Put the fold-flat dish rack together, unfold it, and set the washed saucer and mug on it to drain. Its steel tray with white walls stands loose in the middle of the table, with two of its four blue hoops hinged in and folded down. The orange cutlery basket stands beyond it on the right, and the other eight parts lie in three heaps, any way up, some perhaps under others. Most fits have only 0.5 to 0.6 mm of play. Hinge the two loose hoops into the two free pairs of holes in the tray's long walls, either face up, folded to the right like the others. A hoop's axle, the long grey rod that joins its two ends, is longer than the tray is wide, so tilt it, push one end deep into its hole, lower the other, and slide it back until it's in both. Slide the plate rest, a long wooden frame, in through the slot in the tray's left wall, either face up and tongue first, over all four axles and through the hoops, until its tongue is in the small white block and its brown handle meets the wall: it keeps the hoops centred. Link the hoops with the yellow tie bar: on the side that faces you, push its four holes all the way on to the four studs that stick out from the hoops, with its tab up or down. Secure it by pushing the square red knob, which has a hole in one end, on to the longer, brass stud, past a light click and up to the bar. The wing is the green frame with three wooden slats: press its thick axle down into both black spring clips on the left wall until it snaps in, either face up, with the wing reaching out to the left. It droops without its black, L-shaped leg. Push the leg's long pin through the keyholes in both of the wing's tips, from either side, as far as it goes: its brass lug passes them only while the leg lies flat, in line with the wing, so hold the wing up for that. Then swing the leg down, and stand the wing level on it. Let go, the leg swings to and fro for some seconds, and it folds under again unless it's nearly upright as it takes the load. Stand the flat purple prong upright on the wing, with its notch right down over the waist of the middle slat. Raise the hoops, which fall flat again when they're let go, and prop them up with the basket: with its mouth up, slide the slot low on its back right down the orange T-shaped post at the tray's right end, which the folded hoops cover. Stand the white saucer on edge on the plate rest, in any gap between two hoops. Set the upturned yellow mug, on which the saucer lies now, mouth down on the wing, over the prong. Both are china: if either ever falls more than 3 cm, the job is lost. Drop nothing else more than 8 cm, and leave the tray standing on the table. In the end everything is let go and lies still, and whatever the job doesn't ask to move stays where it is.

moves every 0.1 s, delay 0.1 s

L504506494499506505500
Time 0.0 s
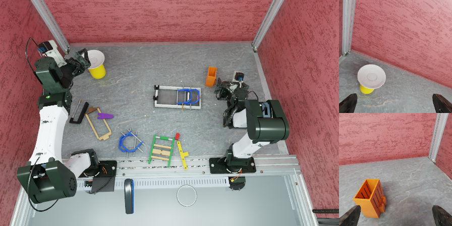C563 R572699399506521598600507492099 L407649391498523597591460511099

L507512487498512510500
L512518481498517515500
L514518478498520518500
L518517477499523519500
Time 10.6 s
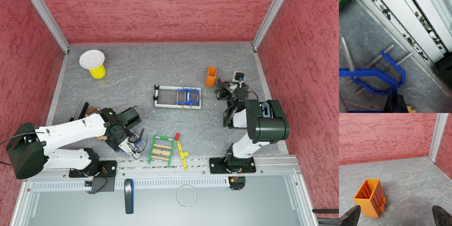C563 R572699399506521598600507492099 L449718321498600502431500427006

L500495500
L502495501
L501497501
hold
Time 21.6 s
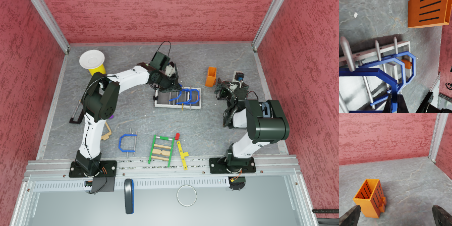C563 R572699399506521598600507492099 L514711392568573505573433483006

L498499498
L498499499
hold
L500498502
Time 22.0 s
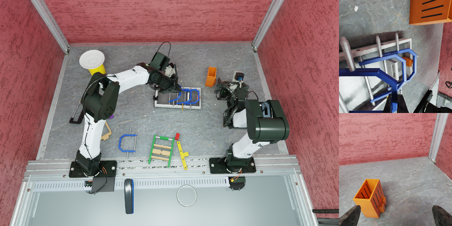C563 R572699399506521598600507492099 L513712391568573503573433484006

L500498503
L500498502
L500498503
L500498502
L500498502
L500498501
L500498501
L501498502
L501498502
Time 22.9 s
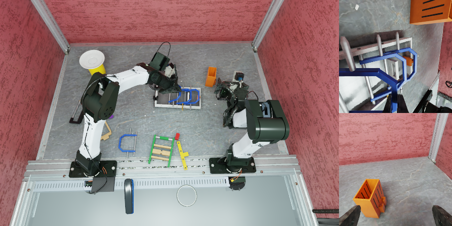C563 R572699399506521598600506492099 L513712391567574503573434485006

L501498502
L501498502
L501498502
L501498502
L501498502
L501498502
L501498502
L501498501
L501498501
L502498501
L502498501
L502498501
L502498501
L502498501
L501498500
L501498500
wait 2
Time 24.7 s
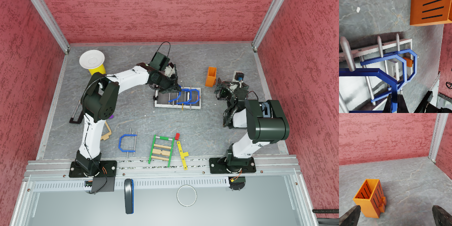C563 R572699399506521598600507492099 L513712391567574504573434485006

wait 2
L501499499
L501499498
L501500498
L500500497
L499502497
L499503496499500501494
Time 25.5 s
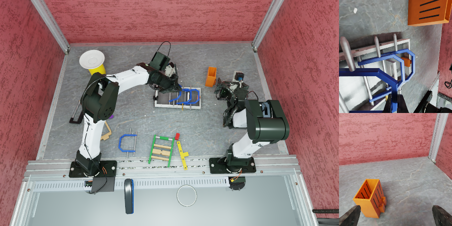C563 R572699399506521598600507492099 L513711391568573504573433484006

L500503496
L500503496
L499503496
L499503495
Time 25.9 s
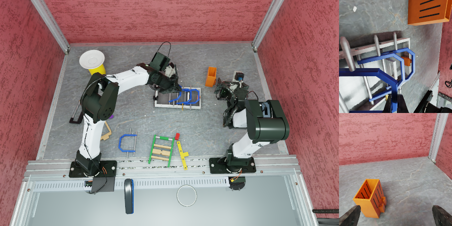C563 R572699399506521598600506492099 L513711390568573505573434483006

L499503496
L500503496
L500502497
L500502497
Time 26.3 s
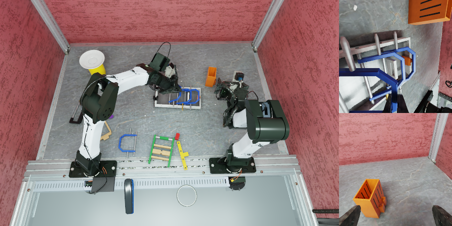C563 R572699399506521598600506492099 L513711390567574505573434484006

L500502497
L500502497
L500501498
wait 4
L500501498499500501494
L500502497
L500501496
L500502496499500502494
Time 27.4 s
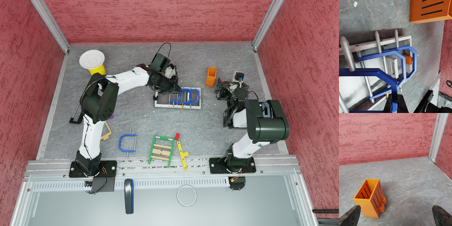C563 R572699399506521598600506492099 L513712389567574504574434484006

L500502496
L500502496
L500501497
L499501496
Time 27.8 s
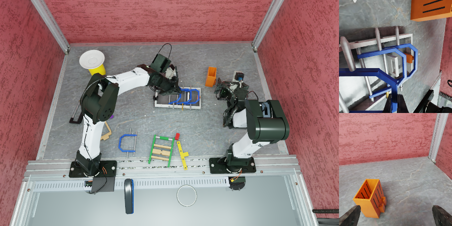C563 R572699399506521598600507492099 L513712388566575504574435485006

L495505494499499504494
L492509493498498506494
L493509496498498509494
L494511497497498512494
